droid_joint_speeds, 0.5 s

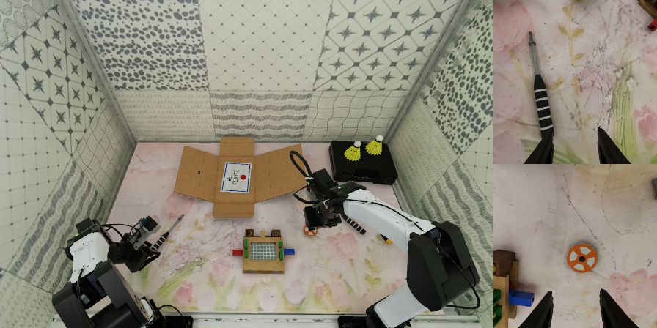R joints 25 91 63 -48 0 14, 295 -171 89, 19 8 -98, 19 -98 -5, 45. L joints 41 73 39 -56 37 81, 202 347 83, 37 -45 -81, -67 -74 11, 42. Camera -109 49 882, 64 1 -77, 0 -100 0

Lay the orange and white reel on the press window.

[-0.01, 0.00, 0.00, 0.00, 0.00, -0.01, 0.49, 0.58, 0.19, -0.16, 0.13, 0.21, 0.23, 0.54]
